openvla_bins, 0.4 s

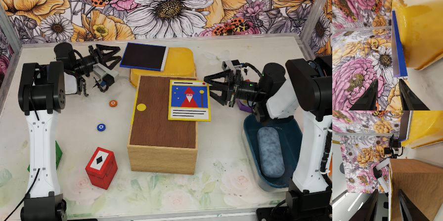R 121 -77 906, -98 -17 13, 0 60 80, 41. L -170 -198 1073, 88 -38 28, -1 58 82, 41. Camera 813, 0 -61 -79

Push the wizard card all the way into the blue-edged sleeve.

126 128 128 128 128 128 117 136 129 126 128 129 129 116
